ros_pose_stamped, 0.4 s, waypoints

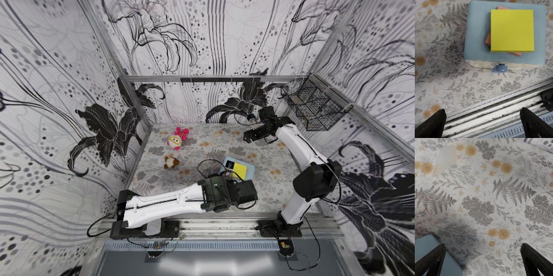R 439 -207 216, 44 19 -88, 39 -92 0, 91. L 125 -10 246, 46 -16 -87, -34 -94 -1, 91. Camera -55 59 799, 64 0 -77, -1 -100 0
right_pose: {position: {x: 0.4387, y: -0.2072, z: 0.2158}, orientation: {x: -0.950, y: -0.193, z: -0.241, w: 0.051}}
right_gripper: {position: 0.0908}
left_pose: {position: {x: 0.1252, y: -0.0103, z: 0.2458}, orientation: {x: 0.953, y: -0.166, z: 0.250, w: 0.039}}
left_gripper: {position: 0.0906}

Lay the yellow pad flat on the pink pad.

right_pose: {position: {x: 0.4394, y: -0.2072, z: 0.2163}, orientation: {x: -0.949, y: -0.193, z: -0.243, w: 0.052}}
right_gripper: {position: 0.0914}
left_pose: {position: {x: 0.1205, y: -0.0007, z: 0.2521}, orientation: {x: 0.953, y: -0.170, z: 0.248, w: 0.039}}
left_gripper: {position: 0.0916}
